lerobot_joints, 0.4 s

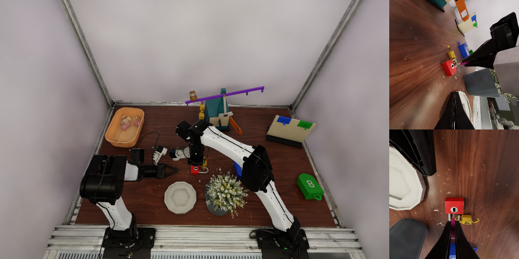R joints 49 135 126 -80 0 -40, 298 47 73, -2 2 -100, 100 -4 -2, 5. L joints -1 99 28 15 69 -7, 270 140 54, 18 -94 -29, -44 -34 83, 0. Camera -147 63 894, 62 -1 -79, 0 -100 2
{"right_j1.pos": 48.8, "right_j2.pos": 134.9, "right_j3.pos": 125.5, "right_j4.pos": -79.8, "right_j5.pos": 0.2, "right_j6.pos": -40.3, "right_grip.pos": 5, "left_j1.pos": -0.9, "left_j2.pos": 99.3, "left_j3.pos": 28.3, "left_j4.pos": 15.5, "left_j5.pos": 69.5, "left_j6.pos": -6.6, "left_grip.pos": 0}

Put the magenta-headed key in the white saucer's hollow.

{"right_j1.pos": 49.0, "right_j2.pos": 133.1, "right_j3.pos": 124.5, "right_j4.pos": -80.0, "right_j5.pos": 0.6, "right_j6.pos": -40.6, "right_grip.pos": 0, "left_j1.pos": -0.9, "left_j2.pos": 99.3, "left_j3.pos": 28.3, "left_j4.pos": 15.5, "left_j5.pos": 69.5, "left_j6.pos": -6.6, "left_grip.pos": 1}
